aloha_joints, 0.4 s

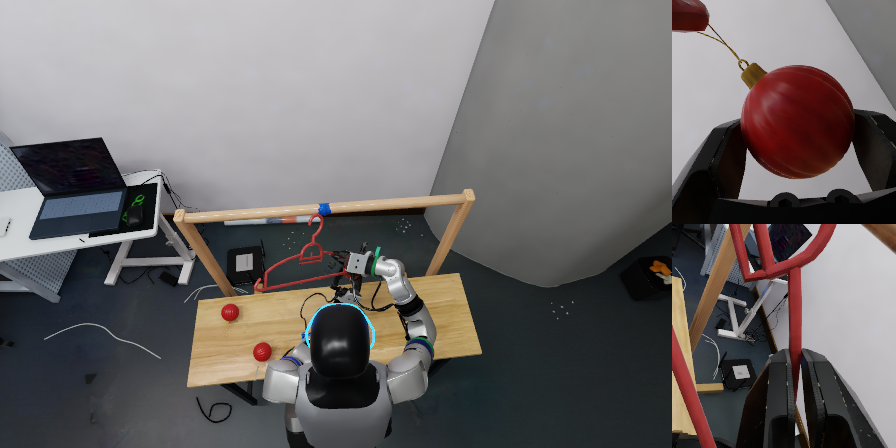R joints -56 -30 11 -11 7 29 54, 348 12 330, 44 87 -21, 79 -27 54, 7. L joints -41 -3 -26 56 32 -30 38, 375 -39 173, 90 -33 28, -15 -85 -51, 60. Camera -146 10 1238, 55 0 -83, -2 -100 -1
[-0.723, -0.060, -0.457, 0.971, 0.557, -0.532, 0.669, 0.75, -0.978, -0.524, 0.192, -0.193, 0.118, 0.501, 0.936, 0.09]

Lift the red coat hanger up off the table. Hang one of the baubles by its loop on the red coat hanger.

[-0.748, -0.071, -0.460, 0.995, 0.563, -0.562, 0.705, 0.62, -0.995, -0.514, 0.187, -0.201, 0.129, 0.510, 0.938, 0.00]
